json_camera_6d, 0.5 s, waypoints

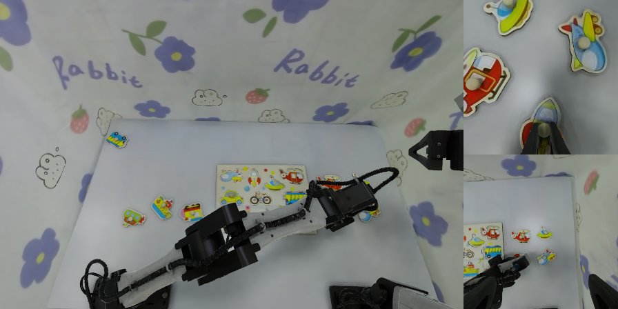R 412 -3 429, 2 1 100, 100 5 -2, 94. L 314 167 661, 49 21 85, 41 80 -44, 12. Camera 678, 0 -48 -88
{"right": {"position": [0.412, -0.003, 0.429], "rotation": [0.048, -0.999, 0.008, 0.999, 0.048, -0.021], "gripper": 0.094}, "left": {"position": [0.314, 0.167, 0.661], "rotation": [0.769, -0.561, -0.306, 0.411, 0.801, -0.436], "gripper": 0.012}}

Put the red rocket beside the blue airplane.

{"right": {"position": [0.412, -0.003, 0.429], "rotation": [0.048, -0.999, 0.006, 0.999, 0.048, -0.021], "gripper": 0.094}, "left": {"position": [0.316, 0.167, 0.659], "rotation": [0.769, -0.559, -0.310, 0.404, 0.801, -0.441], "gripper": 0.000}}
